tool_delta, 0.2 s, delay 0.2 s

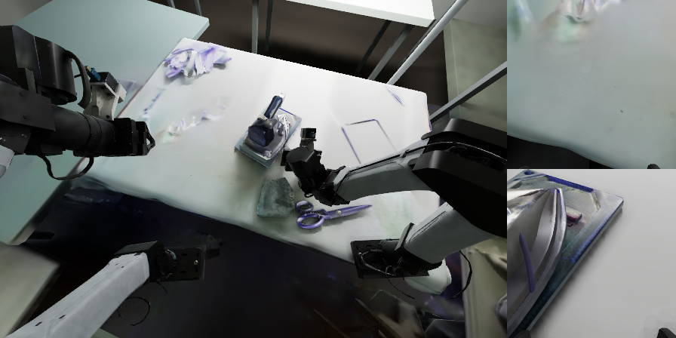R 163 544 309, -1 50 86, 100 5 -2, 78. L -261 347 209, -2 91 41, 100 0 5, 70. Camera 562, 2 92 39, 100 -2 0

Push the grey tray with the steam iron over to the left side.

R499520502488502499502 L500500500500500500499
